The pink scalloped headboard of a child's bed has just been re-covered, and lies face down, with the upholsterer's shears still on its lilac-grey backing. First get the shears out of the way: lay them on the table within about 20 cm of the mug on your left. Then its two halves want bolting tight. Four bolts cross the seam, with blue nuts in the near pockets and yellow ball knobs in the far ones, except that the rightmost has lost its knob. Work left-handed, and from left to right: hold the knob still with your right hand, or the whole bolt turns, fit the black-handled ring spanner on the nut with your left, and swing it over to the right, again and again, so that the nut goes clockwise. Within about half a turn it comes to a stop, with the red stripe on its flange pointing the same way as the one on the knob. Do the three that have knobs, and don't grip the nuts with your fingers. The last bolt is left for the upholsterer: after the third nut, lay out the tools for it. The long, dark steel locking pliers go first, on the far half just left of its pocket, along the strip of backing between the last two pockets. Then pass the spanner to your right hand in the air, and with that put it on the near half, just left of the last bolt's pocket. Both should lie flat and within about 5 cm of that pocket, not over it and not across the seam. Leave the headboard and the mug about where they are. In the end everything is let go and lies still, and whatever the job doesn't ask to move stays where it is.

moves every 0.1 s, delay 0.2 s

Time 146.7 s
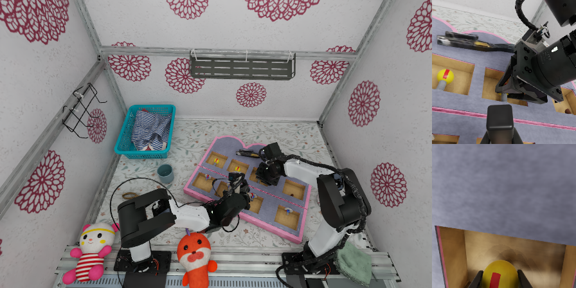C551 R557710372477593528586533460028 L536687351552531580583458462015

L496498507498499489490
L496499507498499490490
L495500507498499490490
L497498506499499492490
L498497506500499494490
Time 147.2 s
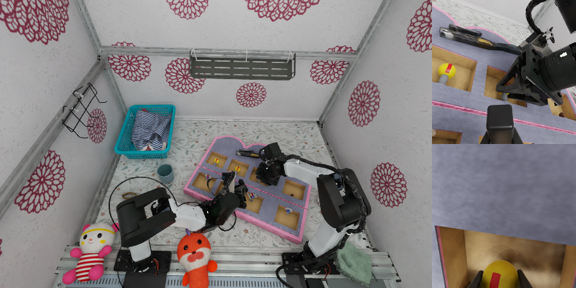C551 R557710372477593528586533460028 L534688352555530578578448465015

L500496506501499496490
L500496506501499496490
L500496506501498496490
L500496506501498496490
L500497505501499497490
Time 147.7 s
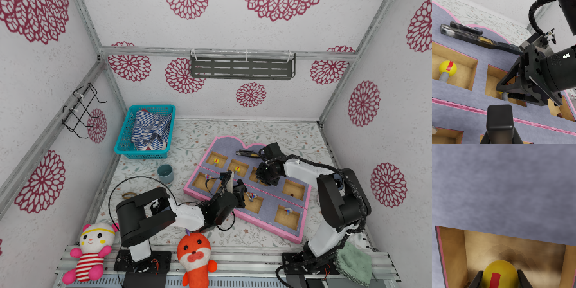C551 R557710372477593528586533460028 L533688352555529578577446466015

L501498503
L501499503
L500500502
L500500502
hold
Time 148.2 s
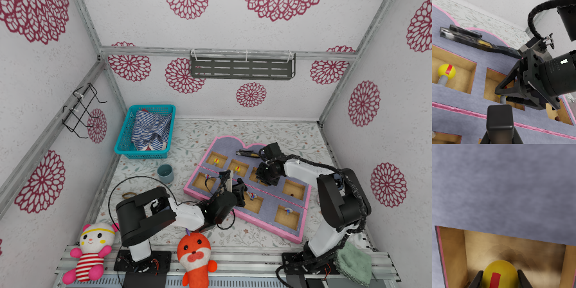C551 R557710372477593528586533460028 L533687353556528578576444466015

hold
hold
hold
L501500501501499501490
L502500502501500503490
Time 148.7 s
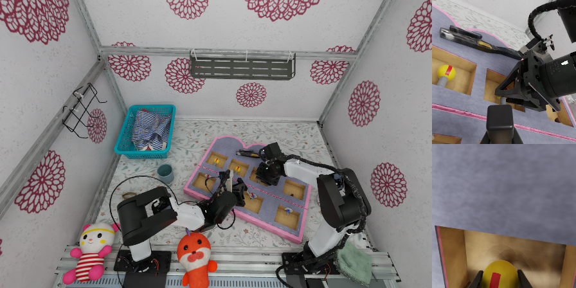C551 R557710372477593528586533460028 L533687353556527578575444466015

L503497505501500503490
L504494507501500504490
L506494509502500505490
L507494510502499505490
L507497508503499505490
L507498507503499504490
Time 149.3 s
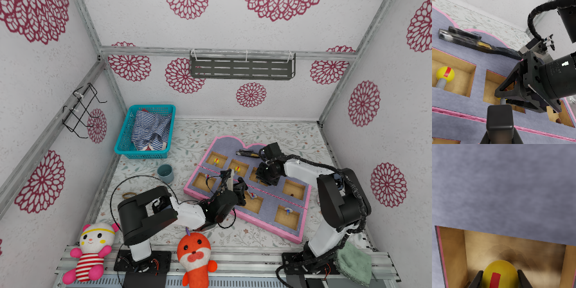C551 R557710372477593528586533460028 L534687354556528578577446465015

L505498506502499503490
L503498504502499503490
L503498502501500503490
L502498502
L502498502
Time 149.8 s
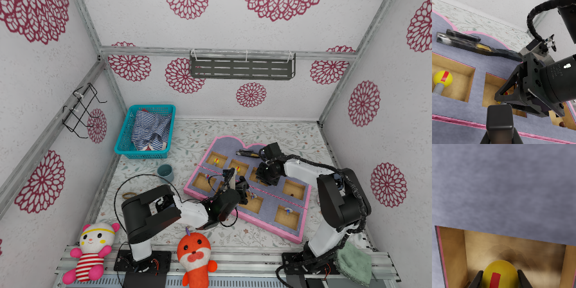C551 R557710372477593528586533460028 L535687356555528579578448465015

L502498502
L502498502
L501498501
hold
hold
hold
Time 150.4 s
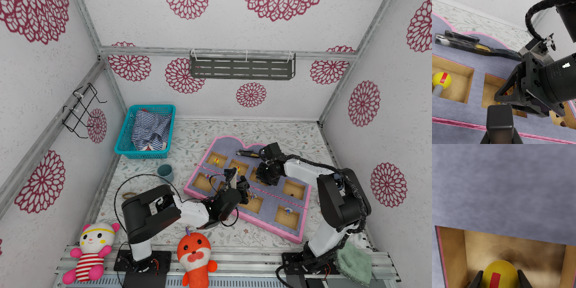C551 R557710372477593528586533460028 L536687356554528579579450464015

hold
L499501500503498507490
L498503498505497514490
L500502496507497520490
L501502496508497524490
L503502494509497527490
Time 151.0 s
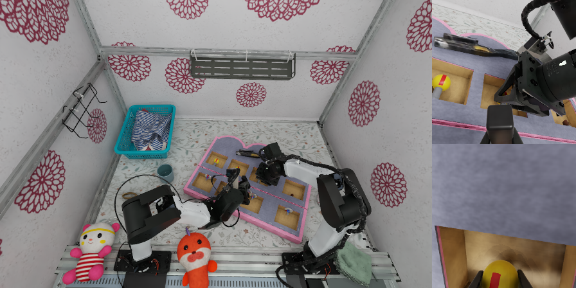C551 R557710372477593528586533460028 L538686355552529580582458462015

L504501493511497529490
L506502492511497529490
L506502492511497529490
L507502492512497529490
L507503492512497529490
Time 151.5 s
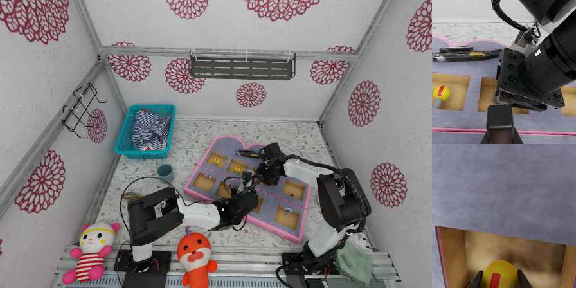C551 R557710372477593528586533460028 L544684352544532584590486458015

L508504492512498529490
L509504492511498528490
L511504492509499522490
L513503492507500516490
L505501496502500504490
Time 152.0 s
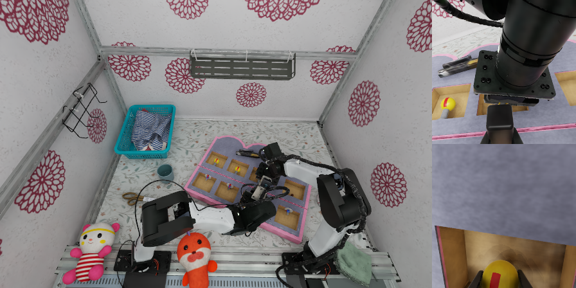C551 R557710372476593528585534460028 L551684349535531588590517459015

L498499500497501492490
L492500501495501489490
L489501502494500488490
L491502502494500490490
L492503498495500494490
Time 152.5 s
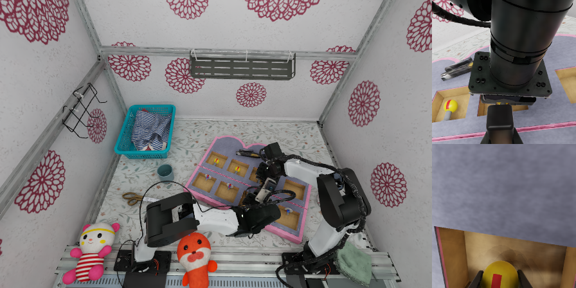C551 R557710372476593528585534460028 L551684349534531589590518459015

L493505495495500498490
L493505492496501499490
L493505489497501500490
L493505489497501501490
L493503488498501500490
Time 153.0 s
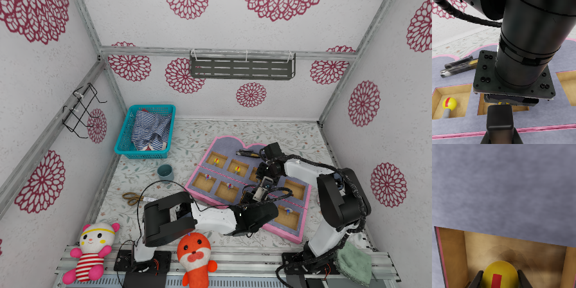C551 R557710372476593528585534460028 L550684349534531589590515460015

L493501489499502500490
L493501490
L493501491
L495501491
L495501491
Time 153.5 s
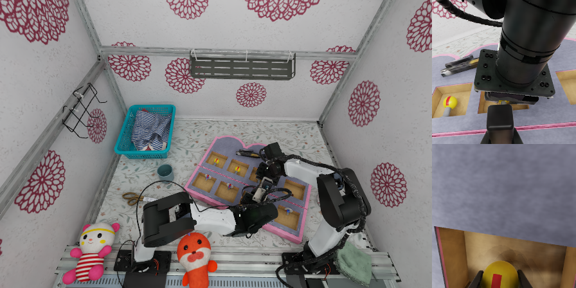C551 R557710372476593528585534460028 L550684348534531589590515460015

L495501491
L495501491
L495501494
L497501496
L499502498
L500503499
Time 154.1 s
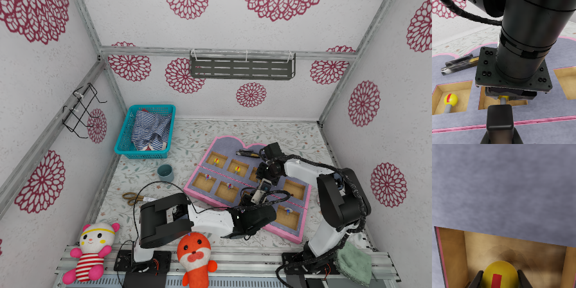C551 R557710372476593528585534460028 L549683346535531588590514459015

L500503499
L500502499
L500502499
hold
hold
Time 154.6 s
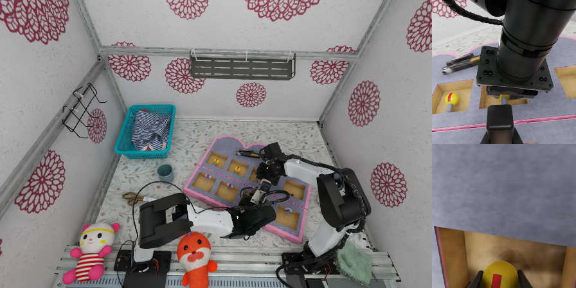C551 R557710372476593528585534460028 L548684346535531588590514459015

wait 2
R500499499501500500515 L499501497500500500490
R500499499501500500515 L497500494500499500490
R501500497499500499514 L493501490
R505505486494500497500 L491502488500498502490
R509493477492499497500 L491492487500499502490
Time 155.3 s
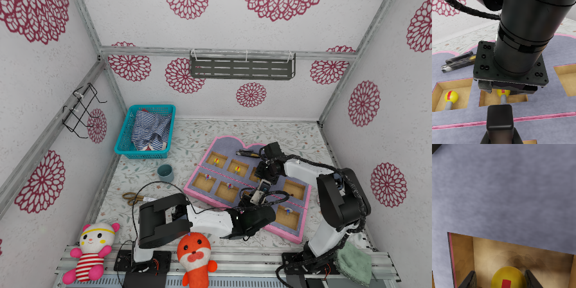C551 R556709374476592531585536462041 L548684345536532588590514458015

R514481469490498496500 L494480487500501501490
R517464467492493496500 L497463491501508497490
R517448472495489496500 L500453495502515494490
R512450486500483496500 L495462500502521493490
R509461495501480495500 L491472506503524493490
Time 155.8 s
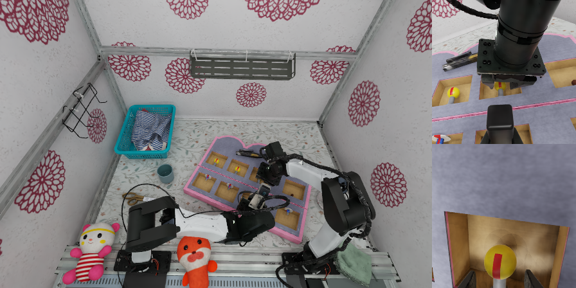C551 R557704370477593528588532464041 L546678339540533585587513453015

R506479495499476493500 L488484508503526494490
R504488495498474493500 L490487505503528493490
R504495496496473492505 L493485502503530492490
R504498496496473492505 L494481500503532490490
R503498497496473492500 L495479499504533490490
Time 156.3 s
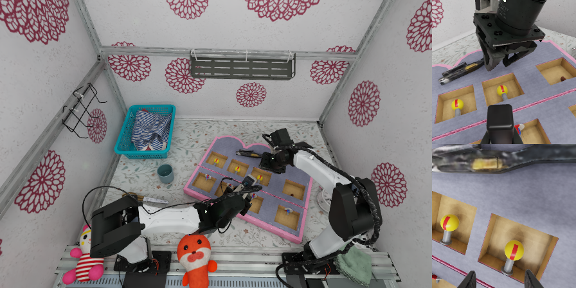C551 R558690376476592532596527494043 L534673343563533571572508432015

R502496496497472492500 L494478497505533489490
R502495497497472492500 L494478495505534489490
R503495496497472492500 L493478494505535489490
R503496496496473492505 L492476493506536489490
R503496495496473492505 L490476491506536489490
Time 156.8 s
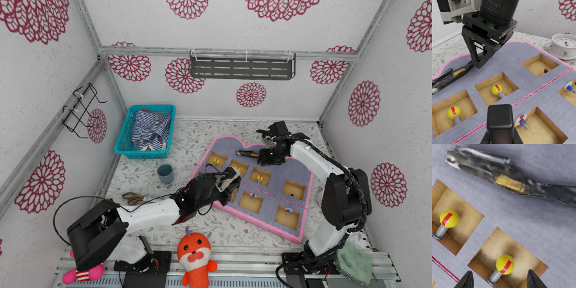C551 R557688382476593529595516528046 L525672348583529548550500413015

R503496495496473493500 L489478490507536489490
R504496495496473493500 L488481490506536489490
R504496495495473493500 L488483493506535490490
R504496495495473492500 L487481497506534490490
R503497494495472492505 L493481500507523492490
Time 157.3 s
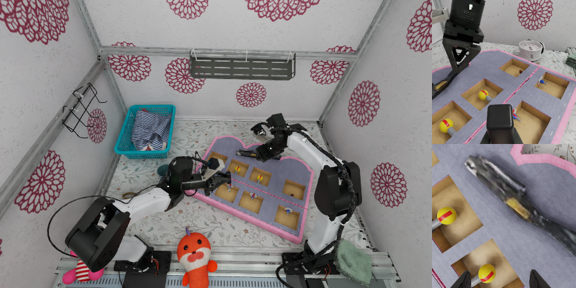C551 R557686388477594527582504557050 L516669350596521518520494402015

R504497492495472492505 L498487502507513495490
R505497492495473492500 L503493499505507497490
R505497493495474492500 L504495501505505498490
R505497494495475492500 L504495501505504498490
R506497494495476492500 L503495502505504498490
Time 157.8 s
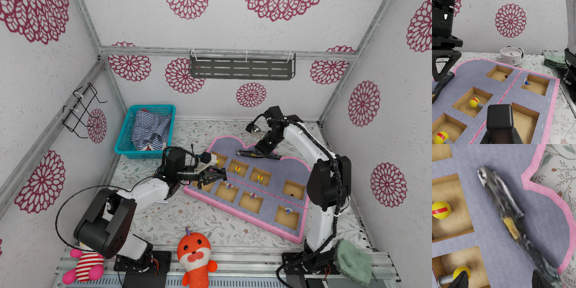C551 R555683394478594525558492581054 L514665351599515506506495400015

R507499489493483494500 L503495502504504498490
R508500487493483493500 L504495502504504498490
R508500487493484493500 L504495502504503498490
R508499488493485494500 L502496502503502498490
R508500488492486494506 L501497501
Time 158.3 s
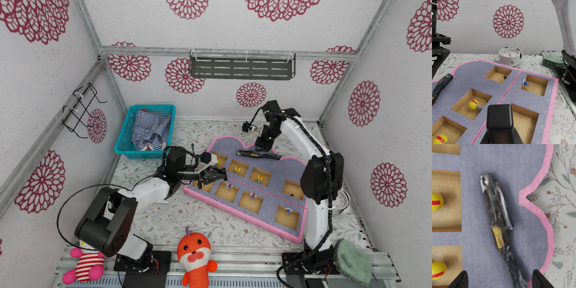C551 R554681399479595524535484592054 L514665352599514504504497400015

R508501486492488495506
R508501486492489495500
R508501485492490495500
R508502485492493496500
R508503482491496497500
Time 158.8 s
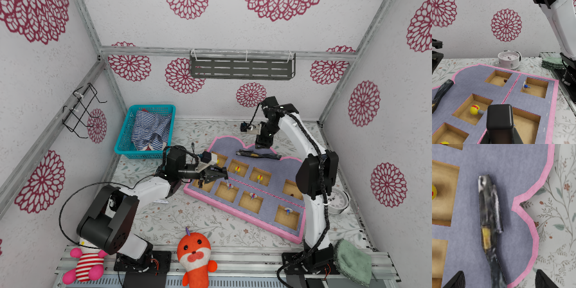C551 R554680402480595524520480596060 L515664352599512502502500400015

R508504480490498498500
R508504480490500498500
R507503481490500499500
R507503481490501499500
R507503483491501499500
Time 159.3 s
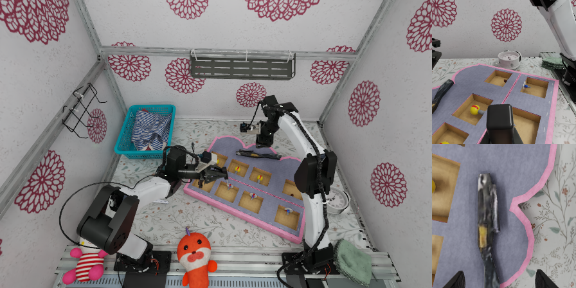C551 R554680402481595523514480597060 L515664352599512502502500400015

R506503485492501499500
R504503488494501500500
R501502492496500500500
R499501495
R499501497
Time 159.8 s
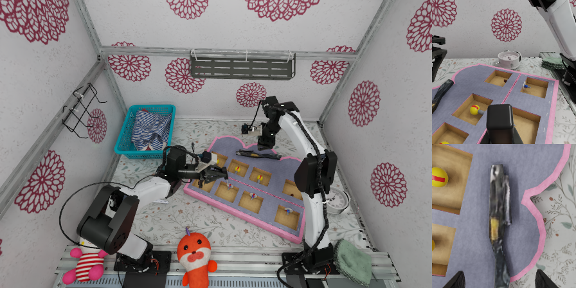C551 R556680399482597517514486598060 L515664352599512502502500400015

hold
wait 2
R505512501498501496500
R511524502495501491500
R514537504492501487500
R515543506492501486500
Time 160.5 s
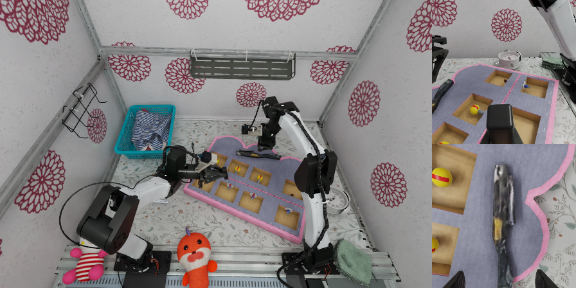C551 R556682399483597515514488598060 L515664352599513503503500400015

R512529504495501489500
R509521503496500491495
R507515504498500493495
R505515504498500494500
R505518501497500494500
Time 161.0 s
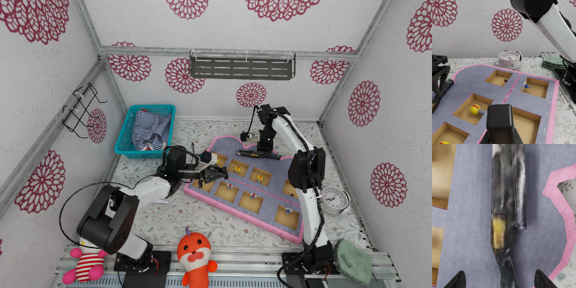C551 R560695401493600506515495599056 L515664352599513503503500400015

R503516502497500495500
R503513502498500496500
R503509501499500496500
R503507499499499496500
R502508500499499496500
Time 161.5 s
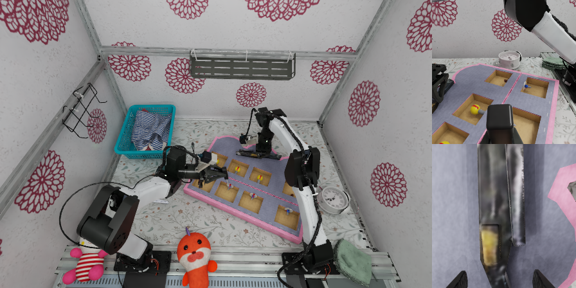C551 R560702402496600502515499599056 L515664352599513503503500400015

R503511500498500497500
R503512501498500497500
R502510501499500497500
R501505501
R501502501
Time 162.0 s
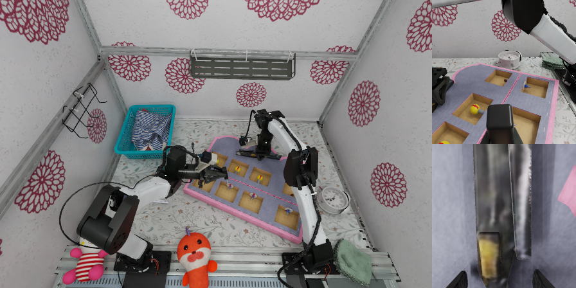C551 R561705401497600499515501599056 L515664352599513503503499400015

R501501501
R501501501
R502501501
R502501501
R502501501
R502501501
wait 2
R499501498
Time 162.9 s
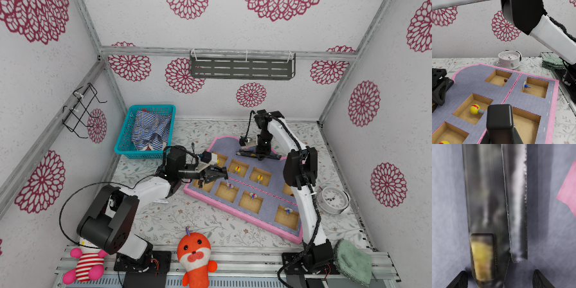C551 R562706402499600501515499599056 L515664352599513503503499400015

R499501498
R499501498
hold
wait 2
R500501498499500500460
R500501498499500500460
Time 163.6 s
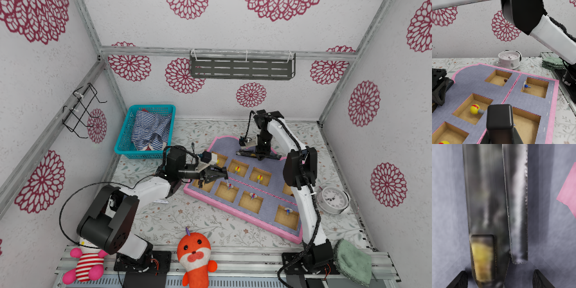C551 R561706402499600501515499599055 L515664352599513503503499400015

R500501499499500500463
R500501503500500500478
R500501503500500500478
R500501502500500500478
R500501502
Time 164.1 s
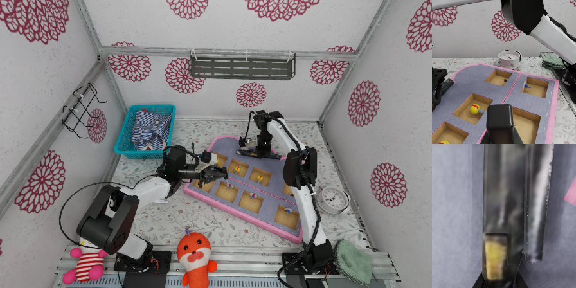C551 R561706401500600499514501599022 L515664352599513503503499400015

R500501502
R500501502
R500501502
R500501502
R500501502
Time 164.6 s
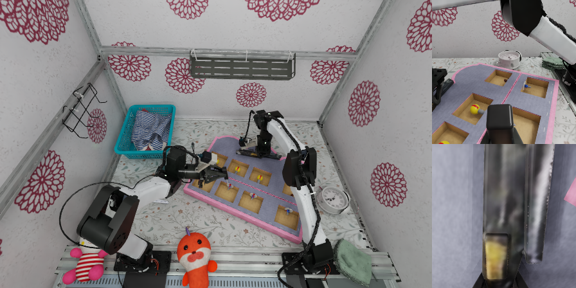C551 R561706401500600499514501599022 L515664352599513503503499400015

R499500502
hold
hold
hold
hold
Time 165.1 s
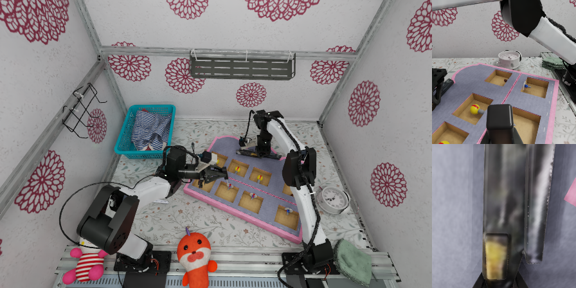C551 R561706401500600498514502599022 L515664352599513503503499400015

hold
R502489495500502500490
R504478488499503500490
R506470486500510500490
R507462485502518501490
R509463483502524501490
R511463484503527501490
R513463486504528501490
R515463488505529501490
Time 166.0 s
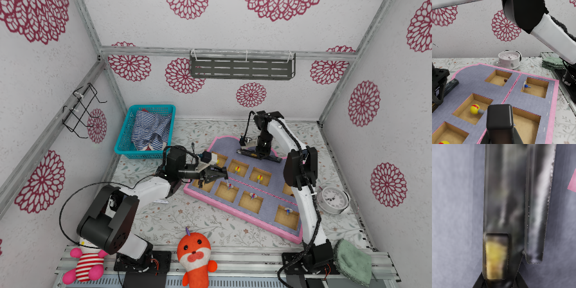C551 R562705398500600496531504595022 L515664352599513503503499400015

R516464488505529500490
R516464489506529500490
R515464489506529500490
R514464489506529501490
R514464490506529501490
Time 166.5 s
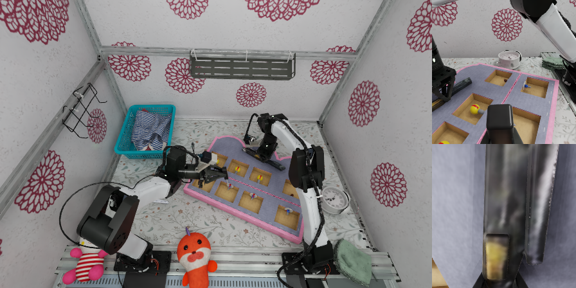C551 R565705394500600495560504580022 L515664352599513503503499400015

R514464490506529501490
R514464489506529501490
R513464489506529500490
R513464489506529500490
R513465489506529500490
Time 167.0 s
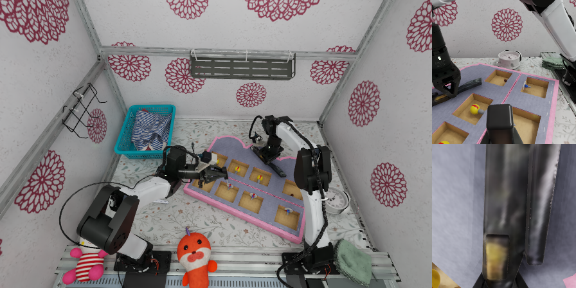C551 R569705390500600494583503555022 L515664352599513503503499400015

R513465489507528501490
R513465489507528501490
R513465490507528501490
R512466490507528500490
R512467490507528500490
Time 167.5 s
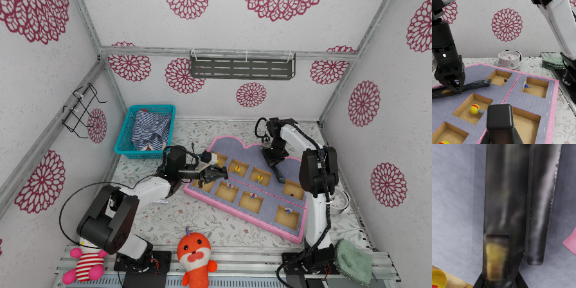C551 R573704386500600494597502525022 L515664352599513503503499400015

R512467489506528500490
R512467490506528501490
R513468490506527501490
R513468489507527500490
R512469488507527500490
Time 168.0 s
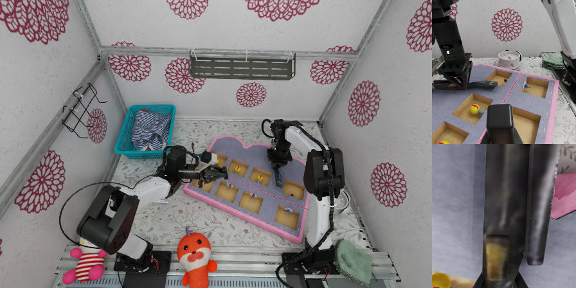C551 R576704383499600494600500495022 L515664352599513503503499400015

R511470490507526501490
R511472492508525501490
R509481495507518501490
R506487495507512501490
R503489497506507500490
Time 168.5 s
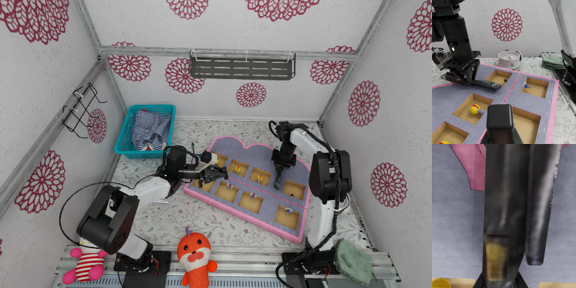C551 R580704379499600495593499463022 L515664352599513503503499400015

R502487498506504500490
R503488498505503500490
R503491498505502500490
R503494497504502500490
R503496496503502500490
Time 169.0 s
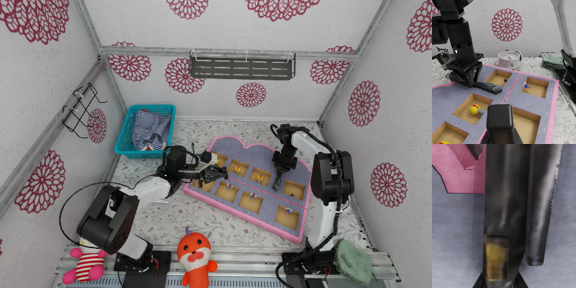C551 R581706379499600497592500460022 L515664352599513503503499400015

R503499495
R503500494
R503500494
R503500494
R503500494
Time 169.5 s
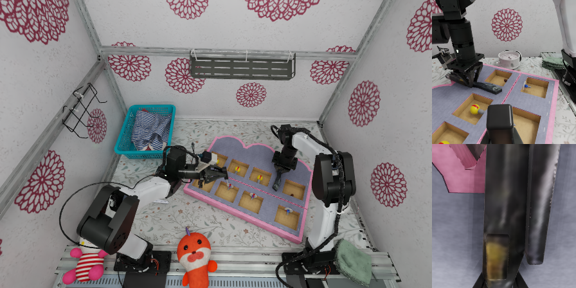C551 R581706379498600499591501460022 L515664352599513503503499400015

R503499494
R503500494
R503500494
R503500494
R503500494
R503500494
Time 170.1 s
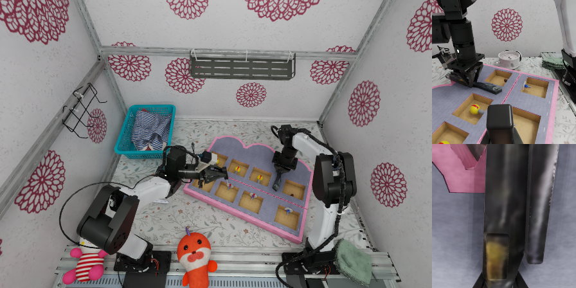C551 R581706379498600500591502460022 L515664352599513503503499400015

R503499496
R503500496
R502500496
R502500496
R502500496
R502500496
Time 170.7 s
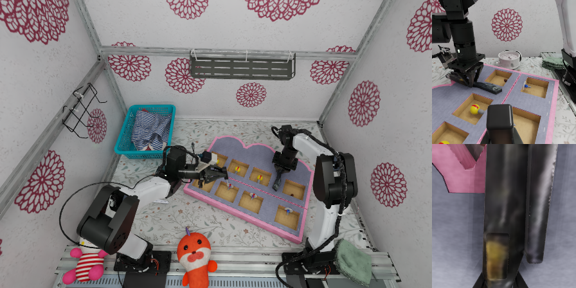C551 R581706379498600501591502459022 L515664352599513503503499400015

R502500496
R502500496
R502500496
R502499496
R501500496
R501500496
R501500496
R501500496498500499527
R501500496498500499527
R501499497498499499522
R499499502
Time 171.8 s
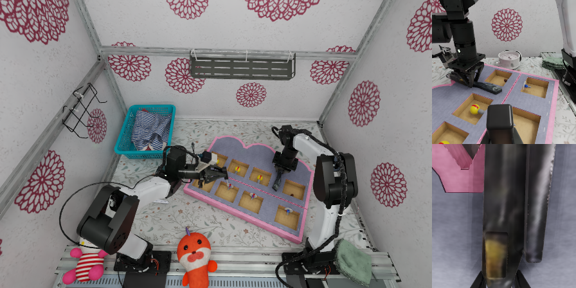C551 R581706377498600499590501457047 L515664352599513503503499400015

R497499507503498500500
R496499508503498501500
R497499505502498501500
R497499502500498500500
R497484497499497501500
R497470493498497501500
R493453498505493504500
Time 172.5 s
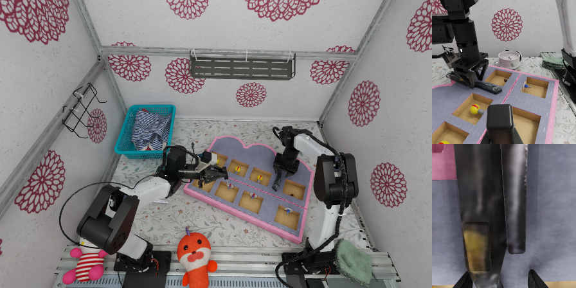C551 R582705375499600495590499456047 L515664352599513503503499400015

R487440505512489507500
R481443505518486510500
R477449505522483512500
R475463502523481513500
R472476501522478514500
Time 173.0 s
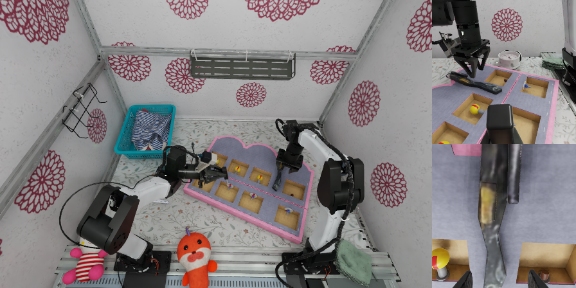C551 R581692373497600500593503464047 L515664352599513503503499400015

R469481504522477515500
R468479507524476515500
R467476509526476516500
R467474508527476516500
R466473508527475516500
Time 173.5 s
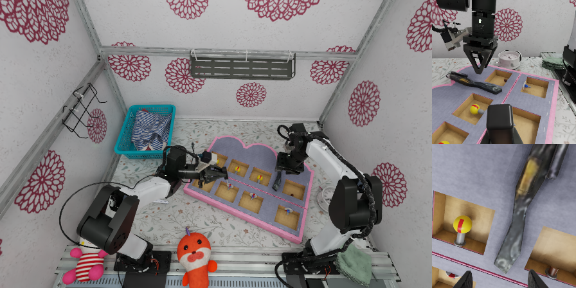C551 R574687367481597516597521489047 L515664352599513503503499400015

R466473508527475516500
R465472508527475517500
R465471507527475517500
R465469506528474517500
R466468505528474517500
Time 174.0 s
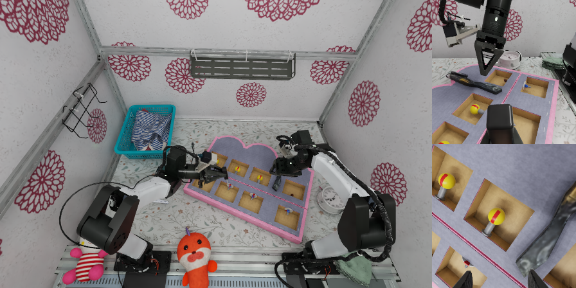C551 R566684364462588527592534518047 L515664352599513503503499400015

R466467504529474517500
R467467504529474518500
R467466503529474518500
R467465502529474518500
R467464500529474518500
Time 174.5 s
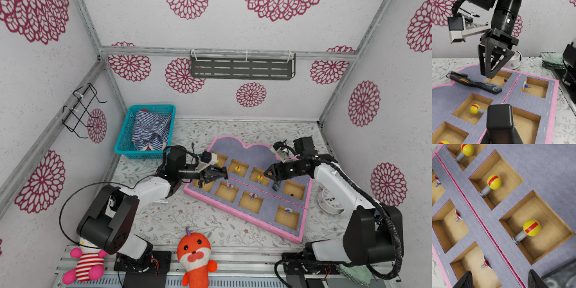C551 R558682362442575531578541548047 L515664352599513503503499400015

R468463499529475518500
R469463498530475518500
R470463496530474518500
R469463494530474518500
R469463493530473518500
